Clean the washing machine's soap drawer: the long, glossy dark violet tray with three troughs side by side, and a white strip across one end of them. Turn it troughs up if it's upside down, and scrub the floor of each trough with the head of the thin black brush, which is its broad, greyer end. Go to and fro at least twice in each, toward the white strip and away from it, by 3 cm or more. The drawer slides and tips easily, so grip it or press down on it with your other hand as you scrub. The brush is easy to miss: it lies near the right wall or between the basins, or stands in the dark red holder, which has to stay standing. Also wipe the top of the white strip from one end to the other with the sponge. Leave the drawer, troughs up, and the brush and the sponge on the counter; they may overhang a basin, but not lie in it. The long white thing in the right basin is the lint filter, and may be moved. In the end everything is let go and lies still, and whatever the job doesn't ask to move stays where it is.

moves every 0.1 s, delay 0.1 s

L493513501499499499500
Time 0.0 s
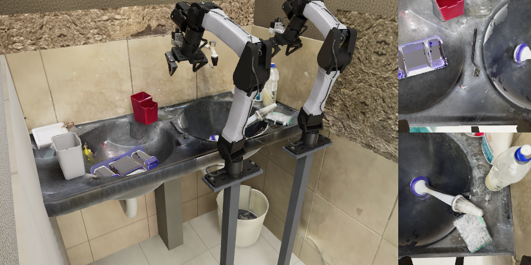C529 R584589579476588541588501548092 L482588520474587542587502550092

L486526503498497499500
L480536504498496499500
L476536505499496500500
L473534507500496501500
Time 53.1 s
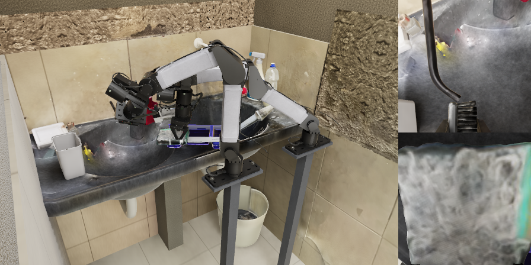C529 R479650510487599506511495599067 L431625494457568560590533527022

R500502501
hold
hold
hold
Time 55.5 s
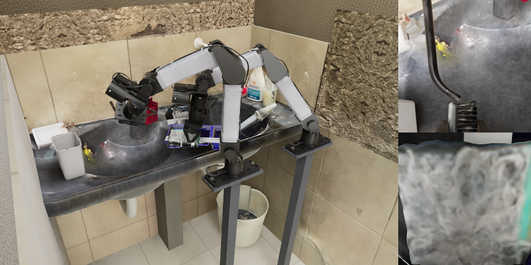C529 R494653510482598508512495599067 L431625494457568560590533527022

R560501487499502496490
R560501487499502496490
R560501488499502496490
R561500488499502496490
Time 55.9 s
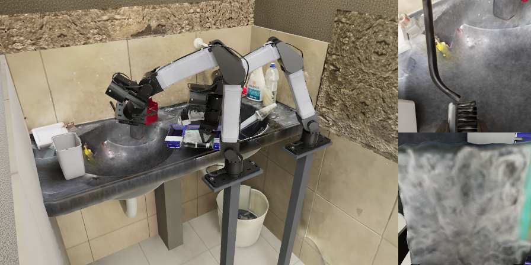C529 R508652507481598508512495599067 L431625494457568560590533527022

R547500491499502496490
R543500492500502497490
R539501493
R541499493500501499490
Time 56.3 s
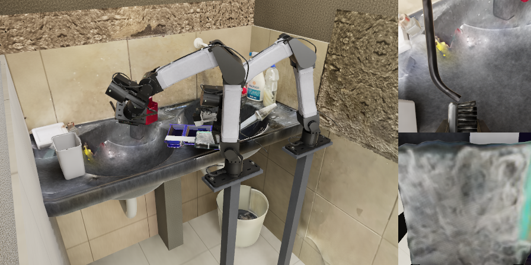C529 R518652505481598508512494599067 L431625494457568560590533527022

R535500494
R530501495
R527501495499502499490
R527499495
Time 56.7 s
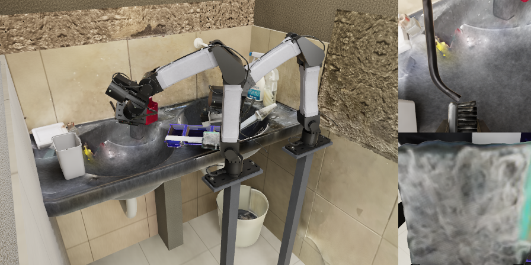C529 R524653505481598508511494599067 L431625494457568560590533527022

R527499495
R525500496
R524500496499502499490
R524500496
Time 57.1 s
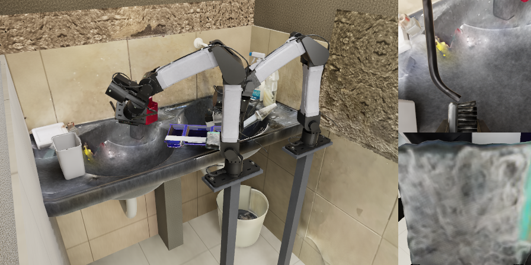C529 R528653504480598508511494599067 L431625494457568560590533527022

R524500496
R521500496
R518500497
R515500497
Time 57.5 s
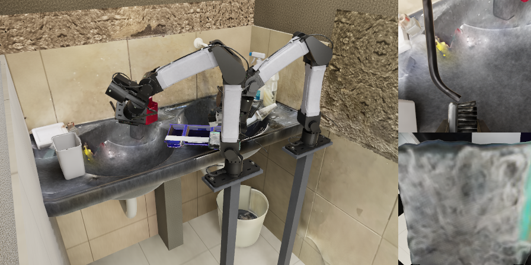C529 R530653504480598508512494599067 L431625494457568560590533527022

R514500497
R500500500500500500490
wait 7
R488499502500500498490
R476499503499501497490
R465499503499501496490
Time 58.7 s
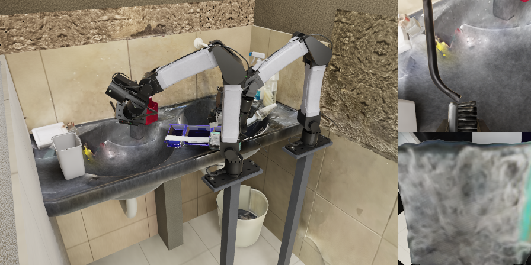C529 R529653504485598509511493599067 L431625494457568560590533527022

R459499505498501497490
R454500506
R454501506
R454502506
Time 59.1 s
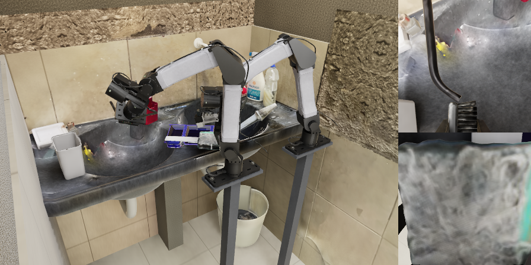C529 R515653505487599509513493599067 L431625494457568560590533527022

R454502506
R454502506
R454503506498499500490
R454505506
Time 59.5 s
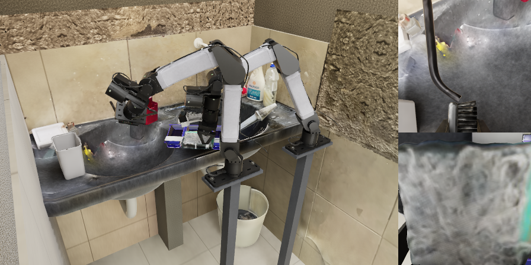C529 R501653507488599509513493599067 L431625494457568560590533527022

R456505506
R459505507
R462505507
R465506507
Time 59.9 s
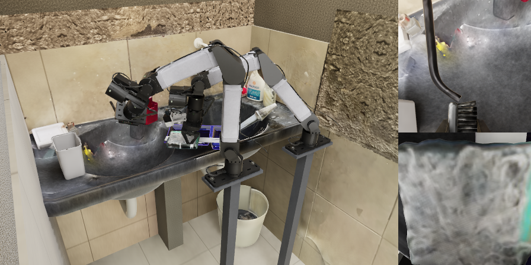C529 R487654508487599509513493599067 L431625494457568560590533527022

R465507507
R479500504499499501490
R494493502499499502490
R508486500499499502490
